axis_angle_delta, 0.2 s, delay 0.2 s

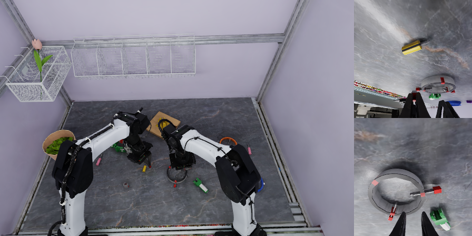R 279 -90 57, -4 -2 -100, 17 -99 2, 22. L 292 63 75, -28 -31 -91, 79 -62 -3, 7. Camera -106 -60 888, 63 -1 -78, -2 -100 -1

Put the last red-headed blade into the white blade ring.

right position: -2.3 -0.5 0.9; rotation: 0.00 -0.03 -1.00 45.7; gripper: 2.2
left position: 5.1 -4.3 -5.0; rotation: -0.92 -0.14 -0.36 2.1; gripper: 0.0
